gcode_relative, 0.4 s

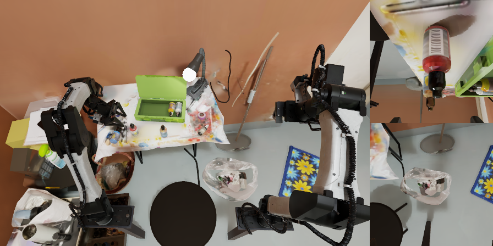R 274 -361 312, 47 -1 -88, -4 -100 -1, 94. L 391 292 122, -1 -58 -81, 100 0 -1, 55. Camera -136 -17 855, 57 2 -82, 2 -100 -2

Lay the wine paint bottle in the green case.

T2 G91 G1 X1.2 Y-17.1 Z-27.0 A0.0 B0.1 C0.1 S55.8
